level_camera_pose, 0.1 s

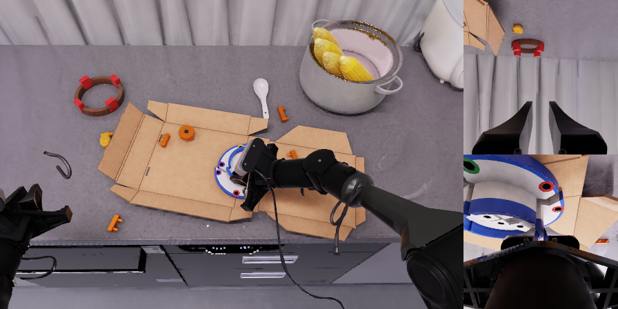R 16 656 340, -68 67 30, -39 0 -92, 8. L -348 508 230, -19 39 90, -98 0 -21, 17. Camera 711, 0 85 52, 100 0 0
R504664335432567530461500408008 L413627308481539590402500479017

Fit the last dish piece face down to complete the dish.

R505665335431567529462500408000 L413627308481539590402500479016
